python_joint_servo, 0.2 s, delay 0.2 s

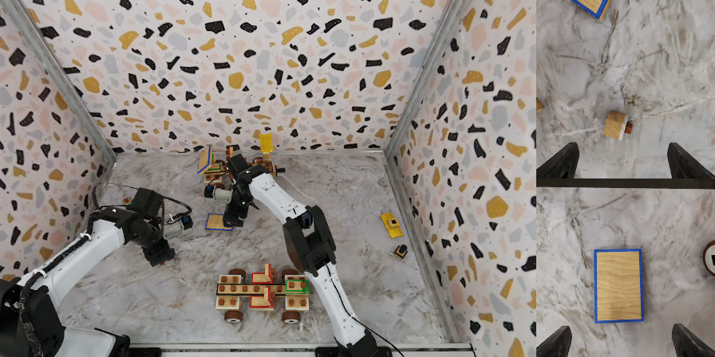R joints 33 139 125 -57 -22 -48, 423 47 71, 5 49 -87, 100 -10 1, 91. L joints -16 83 61 -53 1 46, 285 221 112, 24 -7 -97, -86 -48 -18, 77. Camera -118 -107 907, 63 2 -77, 0 -100 -3
right.servo_j([0.574, 2.432, 2.184, -0.997, -0.390, -0.829])
right.gripper.move(0.091)
left.servo_j([-0.277, 1.447, 1.061, -0.933, 0.013, 0.800])
left.gripper.move(0.077)

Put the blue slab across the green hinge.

right.servo_j([0.580, 2.437, 2.177, -0.979, -0.401, -0.832])
